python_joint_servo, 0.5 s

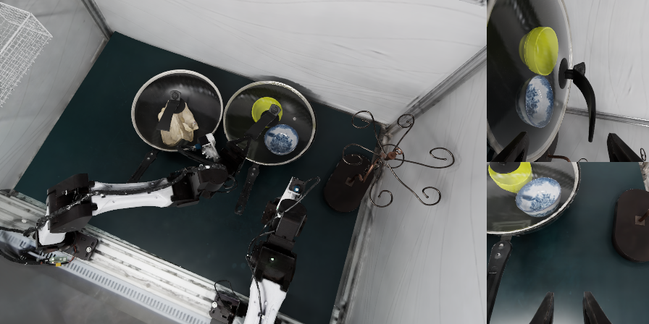R joints 0 67 48 -27 0 1, 335 -300 181, 70 0 -72, 1 -100 0, 28. L joints -54 130 92 19 -36 -98, 449 -132 166, 93 -27 -27, 24 -13 96, 71. Camera 174 -233 939, 28 11 -95, 36 -93 0
right.servo_j([0.003, 1.170, 0.839, -0.477, -0.006, 0.012])
right.gripper.move(0.028)
left.servo_j([-0.946, 2.261, 1.614, 0.327, -0.621, -1.702])
left.gripper.move(0.071)

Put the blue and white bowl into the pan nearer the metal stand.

left.servo_j([-1.028, 1.919, 1.331, 0.301, -0.723, -1.755])
left.gripper.move(0.072)
